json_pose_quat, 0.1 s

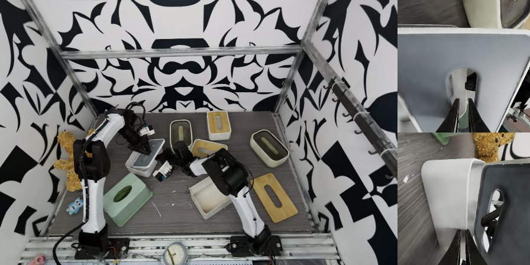R 382 127 59, 31 88 -36, 11 34 93, 9. L 394 164 91, -24 -52 -82, -28 -77 57, 14. Camera -133 -87 888, 63 0 -77, -1 -100 -1
{"right": {"position": [0.382, 0.127, 0.059], "rotation": [0.100, 0.137, 0.814, 0.556], "gripper": 0.009}, "left": {"position": [0.394, 0.164, 0.091], "rotation": [0.292, 0.938, -0.172, -0.076], "gripper": 0.014}}

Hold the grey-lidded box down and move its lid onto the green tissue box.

{"right": {"position": [0.377, 0.123, 0.061], "rotation": [0.091, 0.143, 0.821, 0.546], "gripper": 0.008}, "left": {"position": [0.400, 0.190, 0.102], "rotation": [0.236, 0.956, -0.167, -0.055], "gripper": 0.026}}
